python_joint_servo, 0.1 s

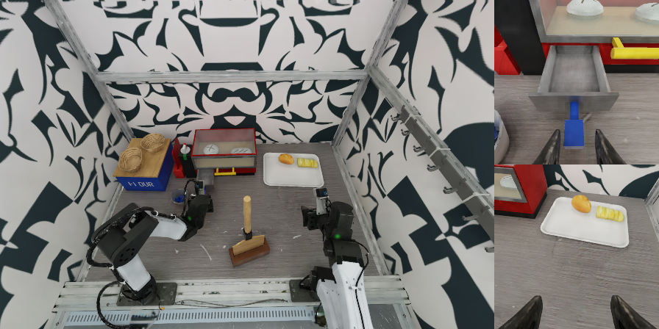R joints -9 32 29 -29 -14 -10, 248 -299 170, 84 12 -54, 15 -99 2, 69. L joints -37 100 33 38 -33 -18, 377 137 58, 91 0 -42, 1 -100 0, 34. Camera -120 -47 884, 63 -1 -78, -2 -100 0
right.servo_j([-0.155, 0.567, 0.501, -0.513, -0.252, -0.170])
right.gripper.move(0.069)
left.servo_j([-0.645, 1.752, 0.571, 0.662, -0.583, -0.313])
left.gripper.move(0.034)

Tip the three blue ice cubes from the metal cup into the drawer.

right.gripper.move(0.070)
left.servo_j([-0.675, 1.685, 0.534, 0.609, -0.620, -0.337])
left.gripper.move(0.036)
